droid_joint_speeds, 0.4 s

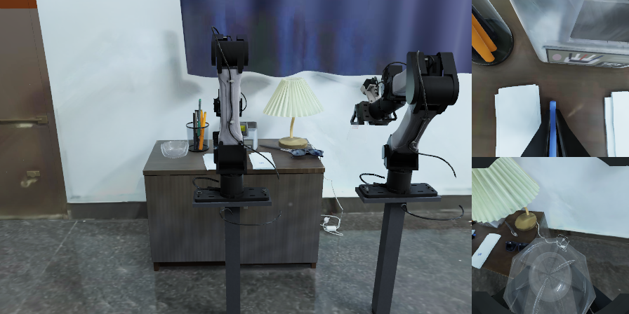R joints -10 49 26 -14 -21 -8, 285 -210 317, 78 24 -58, 22 -97 -12, 60. L joints -1 93 37 -4 -1 -4, 341 233 187, 50 2 -87, 4 -100 0, 9. Camera -1026 257 691, 94 -4 -35, -4 -100 -1

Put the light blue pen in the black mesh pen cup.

[0.16, -0.02, -0.03, 0.20, -0.19, 0.81, 0.47, -0.02, -0.48, -0.05, -0.20, -0.05, -0.01, 0.98]
